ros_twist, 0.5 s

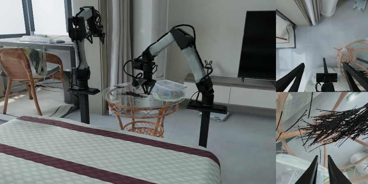R 90 -21 16, 1 2 -100, 51 86 2, 23. L 273 446 300, 44 -1 -90, 1 -100 1, 94. Camera -1223 -476 447, 89 35 -29, 37 -93 1

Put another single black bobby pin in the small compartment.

right_twist: {linear: {x: -0.001, y: -0.001, z: 0.000}, angular: {x: 0.00, y: 0.00, z: 0.00}}
right_gripper: {position: 0.020}
left_twist: {linear: {x: 0.000, y: 0.000, z: 0.000}, angular: {x: 0.00, y: 0.00, z: 0.00}}
left_gripper: {position: 0.094}
